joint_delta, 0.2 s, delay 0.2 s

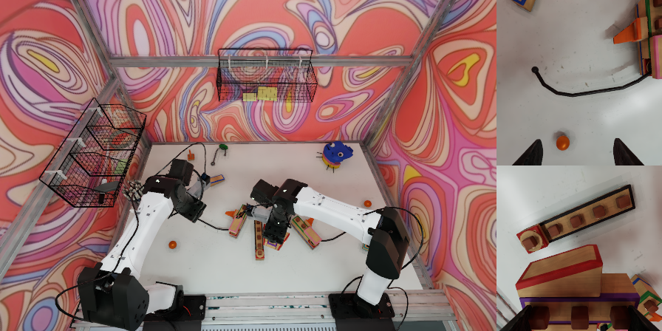R joints 52 104 87 -71 1 -15, 212 -31 125, 3 4 -100, 92 -38 1, 77. L joints -10 75 68 -66 2 23, 269 251 174, 27 -8 -96, -54 -84 -8, 59. Camera -116 69 891, 63 -1 -78, -1 -100 0

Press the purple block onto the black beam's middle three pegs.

R523662650492497300459 L513511508486494477501
